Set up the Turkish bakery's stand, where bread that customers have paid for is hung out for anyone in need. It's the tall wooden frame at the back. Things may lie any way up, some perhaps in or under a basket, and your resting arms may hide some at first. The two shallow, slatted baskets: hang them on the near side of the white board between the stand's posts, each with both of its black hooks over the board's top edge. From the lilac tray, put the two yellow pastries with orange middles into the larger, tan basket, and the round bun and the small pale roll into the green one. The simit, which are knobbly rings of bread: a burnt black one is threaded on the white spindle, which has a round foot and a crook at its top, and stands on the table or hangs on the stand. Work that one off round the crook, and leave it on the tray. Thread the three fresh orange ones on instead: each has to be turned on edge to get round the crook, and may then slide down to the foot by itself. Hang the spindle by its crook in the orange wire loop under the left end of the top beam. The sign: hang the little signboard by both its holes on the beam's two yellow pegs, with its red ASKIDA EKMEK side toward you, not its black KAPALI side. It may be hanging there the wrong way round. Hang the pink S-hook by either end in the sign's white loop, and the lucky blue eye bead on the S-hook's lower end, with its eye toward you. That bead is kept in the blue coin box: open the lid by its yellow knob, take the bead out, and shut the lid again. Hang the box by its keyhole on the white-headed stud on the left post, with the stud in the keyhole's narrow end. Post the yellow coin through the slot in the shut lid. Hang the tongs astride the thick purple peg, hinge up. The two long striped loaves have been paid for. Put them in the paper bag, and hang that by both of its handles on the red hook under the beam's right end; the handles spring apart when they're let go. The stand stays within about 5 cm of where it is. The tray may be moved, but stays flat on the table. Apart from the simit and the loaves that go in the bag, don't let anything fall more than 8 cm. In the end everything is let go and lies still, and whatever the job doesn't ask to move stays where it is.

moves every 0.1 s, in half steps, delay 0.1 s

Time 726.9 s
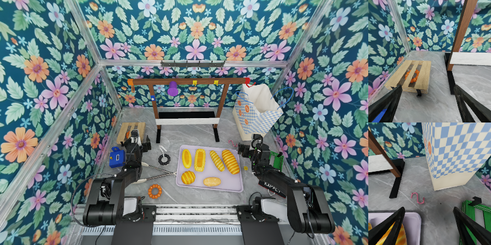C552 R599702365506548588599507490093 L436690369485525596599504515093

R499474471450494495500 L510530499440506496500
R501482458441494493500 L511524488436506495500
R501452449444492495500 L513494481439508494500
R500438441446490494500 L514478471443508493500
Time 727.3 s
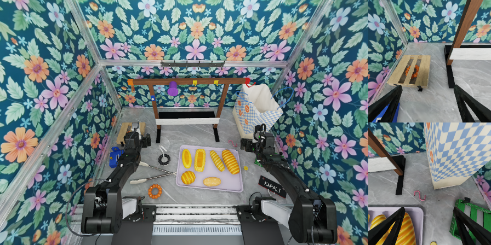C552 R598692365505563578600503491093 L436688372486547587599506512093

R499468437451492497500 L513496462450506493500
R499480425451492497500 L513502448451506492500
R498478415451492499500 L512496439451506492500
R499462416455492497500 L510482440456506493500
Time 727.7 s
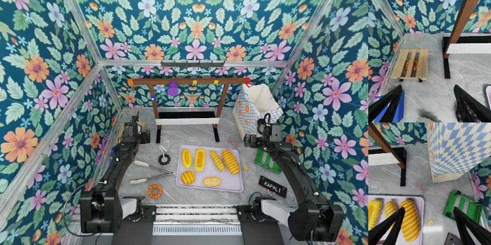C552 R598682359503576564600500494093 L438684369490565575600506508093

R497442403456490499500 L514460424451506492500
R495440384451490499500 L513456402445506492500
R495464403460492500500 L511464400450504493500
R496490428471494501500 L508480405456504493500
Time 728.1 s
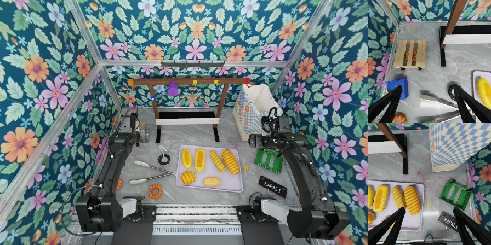C552 R598671348502586552600499498093 L440675362494578562600503505093

R498514453477496501500 L506498418463504495500
R499510471485496500500 L506496433469502495500
R498502482492496500500 L505488448478504496500
R498500488494498500500 L504486459484502497500
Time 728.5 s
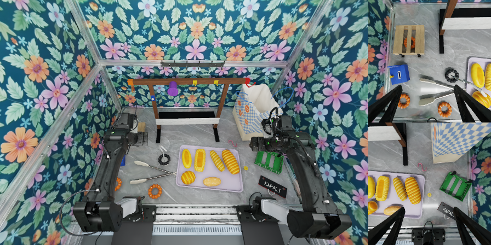C552 R598671342501590543600499499093 L440673352497587549600502504093

R500498492 L504488465487502498500
R499494498 L503488470489502497500
R500494500 L502484472489502499500
R501494502 L502482474491502499500
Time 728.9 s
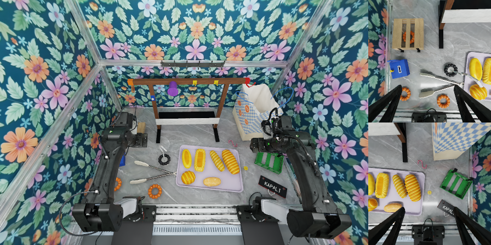C552 R598671341501591541600499500093 L441672348497590544600501504093

L502486479491502499500
L503492482493502498500
L502494487
L501494489
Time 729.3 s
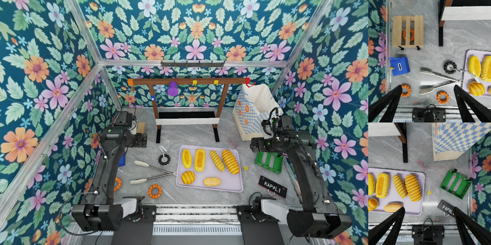C552 R598671341501591541600499500093 L441671346498591542600501504093

L501494491
L501492491
L500494494
L499496496
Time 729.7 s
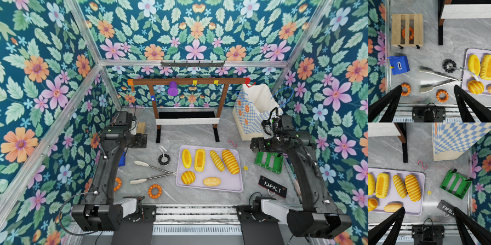C552 R598671341501591541600499500093 L441670346498591541600500503093

hold
hold
hold
hold
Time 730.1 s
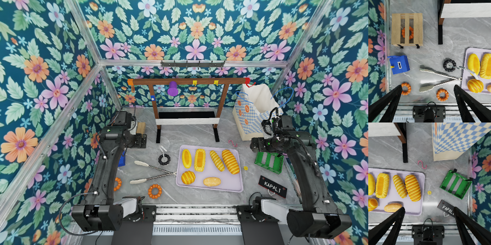C552 R598671341501591541600499500093 L441670345499591540600500503093

hold
L486514523498500501460
L472530544496500499460
L463542562494500500460
L462546573496502501480
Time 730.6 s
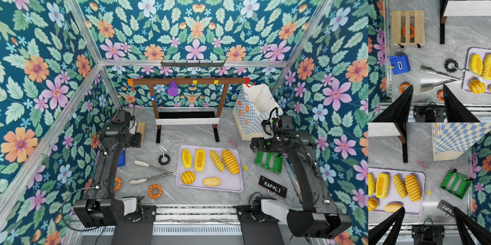C552 R598671341501591541600499500093 L438673348499593537600500504049

L463540577498504501489
L461536577501504502500
L460534580501504502500
L461538577498504501500
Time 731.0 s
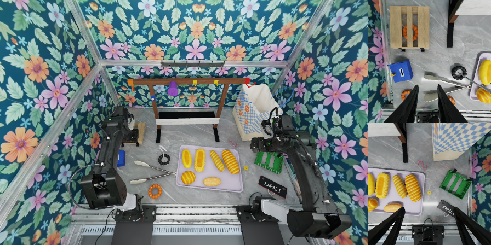C552 R598671341501591541600499500093 L431682358499595531600500505035

L463538575498502501500
L460542573498502501500
L461542571496502501500
L460542571496502501500
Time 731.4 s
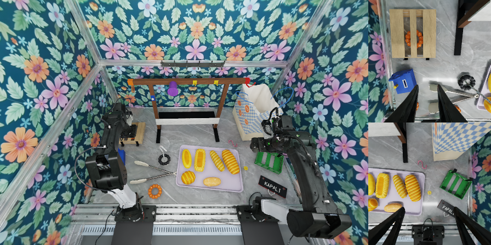C552 R598671341501591541600499500093 L425689369499596527600500505035

L461542571496502499500
L460544567494502500500
L463542562
L475532541496502499500
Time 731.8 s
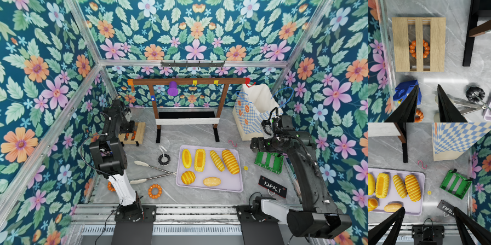C552 R598671341501591541600499500093 L418696381498597524600500504035

L482528529494500500500
L485522526
L485524526494500500500
L485528517491500499500
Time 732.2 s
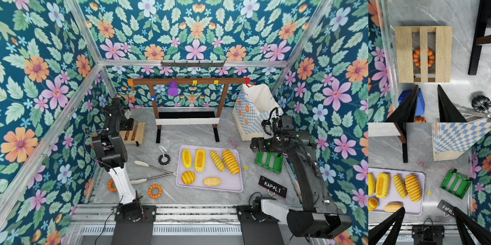C552 R598671341501591541600499500093 L414700388498597523600501504035

L487526511491500499500
L491522505491500499500
L492518502491500499500
L495518504491500499500
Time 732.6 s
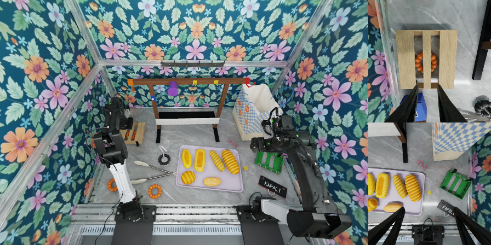C552 R598671341501591541600499500093 L412702391498598522600501504035

L492520502491500499500
L494522500491498499500
L496520495491498499500
L498516494494500500500
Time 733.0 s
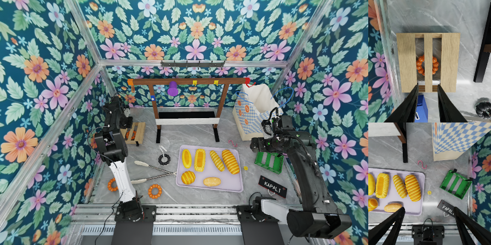C552 R598671341501591541600499500093 L411704393499598521600501504035

L500512492
L500510492
L500510492
L500510492
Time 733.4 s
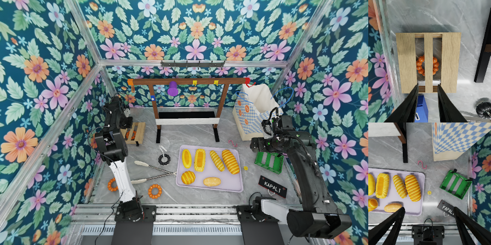C552 R598671341501591541600499500093 L411704393499598520600500504035

L500510492
L500510494
L500510494
L498510494
L499506496
L499504496
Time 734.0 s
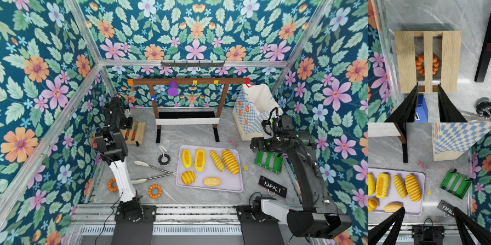C552 R598671341501591541600499500093 L411705393499598519600500504035

L501504496
L501504497
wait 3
L502526506497498499500
L500548508
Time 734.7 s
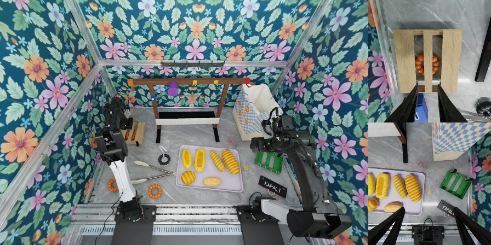C552 R598671341501591541600499500093 L411705393499598518600500504035

L502562512
L502550514500498500500
L500534521
L499522523507498502500
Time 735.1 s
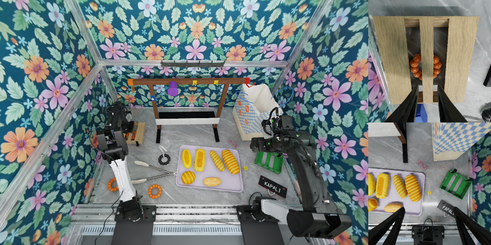C552 R598671341501591541600499500093 L411715392500599513600499504035

L500520521507498502500
L501518516
L502516514
L503514516
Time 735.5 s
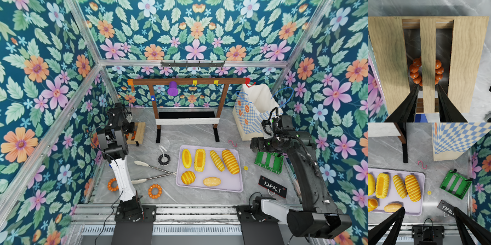C552 R598671341501591541600499500093 L410718393500599514600500504035

L503516516
L502518514
L504518513
L504512511
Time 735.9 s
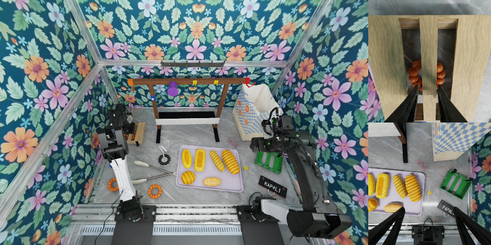C552 R598671341501591541600499500093 L410721394500599515600500504035

L504506511
L504500511
L506500511
L505500509
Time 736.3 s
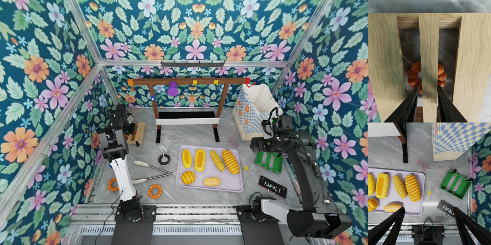C552 R598671341501591541600499500093 L410722394500599515600500504035

L505500509502498499495
L504500507502498499495
L504500505502498499490
L502496506502500499490
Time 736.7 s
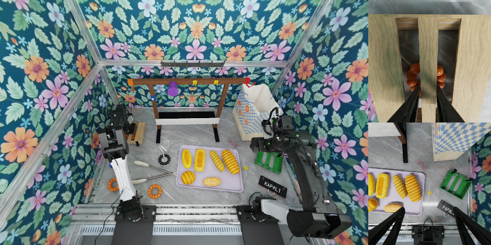C552 R598671341501591541600499500093 L410722394500599515600500505029

L499496504502500499490
L499496503500500500490
L499496503500500500495
L499496503500500500495
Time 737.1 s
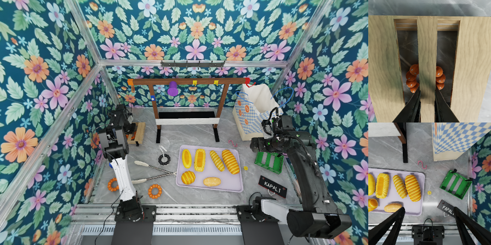C552 R598671341501591541600499500093 L411722395500599516600500505022

L499496503500500500495
L499496503500500500505
hold
hold
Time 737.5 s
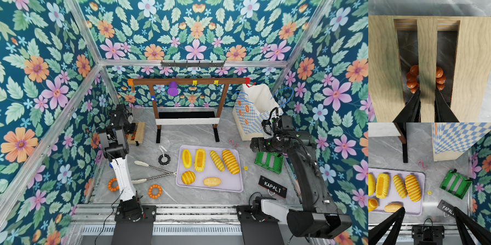C552 R598671341501591541600499500093 L410722395500599516600500505022

hold
hold
hold
R479502507497502511460 L499468498
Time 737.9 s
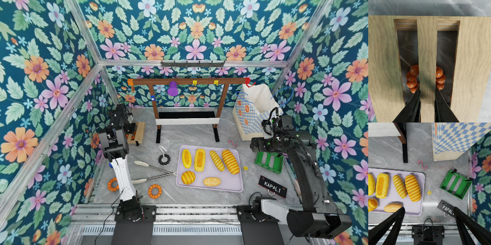C552 R598671341501591541600499500093 L410722395500599515600500505022

R461504515496504522460 L499438498
R450504516494506529462 L499424498
R443504514494508533482 L501412489504502501500
R437502514492508536490 L502410474504504499500
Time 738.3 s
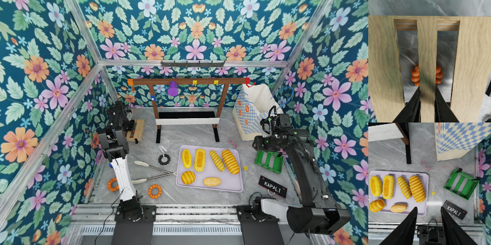C552 R594671343495592539600507497042 L410715396499599516600500505022

R437500514492508536500 L502402466504504499500
R437500512490508535500 L501380464513506500500
R436500510488508535500 L501366462521510500500
R435498508486508536500 L503366457522512497500
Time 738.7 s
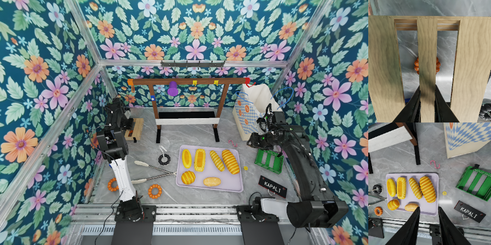C552 R587672345482592536597522492037 L410706393499599515600500505022

R435498506486510536500 L508378451520514496500
R434496504484510535500 L513394450517514495500
R434496502484508535500 L517404448515516493500
R435494501482508535500 L534408449520520491500
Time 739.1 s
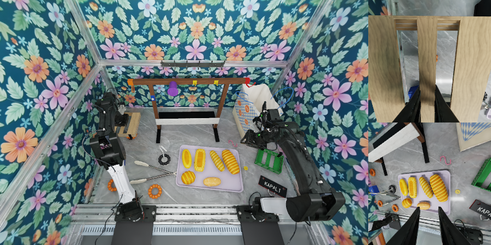C552 R579672347470590531592536484037 L409689387500597525600500501022

R435496500479508534500 L548408451525522492500
R434496498479508534500 L559408454529524491500
R434494496477508534500 L571414465535526491500
R433494494475508535500 L581424472537528490500
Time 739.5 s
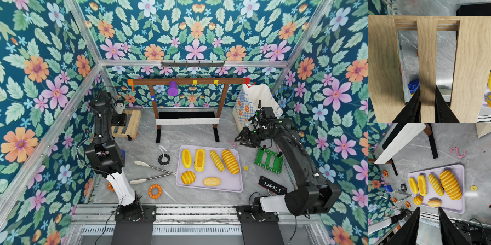C552 R571672348459587525585547476037 L414677380505594533600497495022

R437492493475506533500 L582438480537526490500
R436490491474506531500 L585436490541528491500
R436490489472506530500 L586436494545528490500
R438490488474506529500 L580436496545526490500
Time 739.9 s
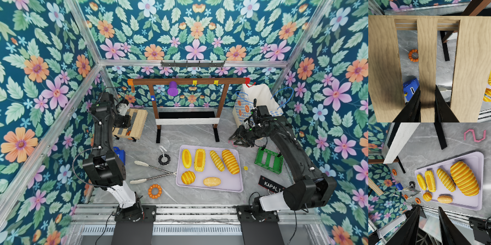C552 R563672349448583518576555466037 L426670374512590542599494485022

R439490488471506528500 L583432497548526491500
R439490486467506529500 L585428496548526491500
R441488487469504529500 L580432496545524490500
R440488483467504527500 L582430495546524487500
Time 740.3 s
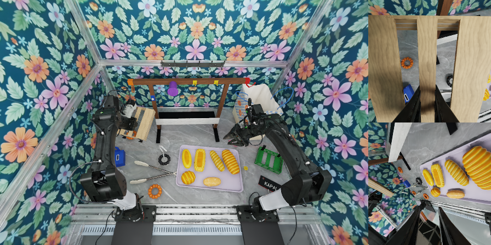C552 R555671349439578511568559456037 L437664370520582554596494473022

R441488481467504527500 L584430494546524487500
R444486482468502525500 L582432493544524488500
R443486480466502525500 L584426493546524487500
R443486480464502526500 L584424493548524487500
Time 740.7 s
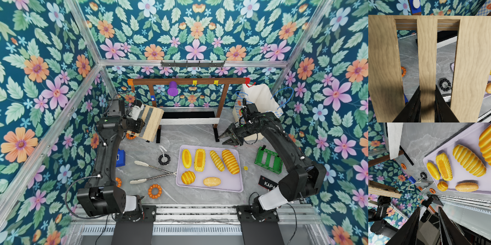C552 R548670348431573503560559446037 L449658367529573562593495463022

R447486477464502524500 L579428492546522487500
R447484477463502522500 L581424491548524487500
R447482479461502523500 L583422491550522486500
R449484478463500522500 L579422490548522487500
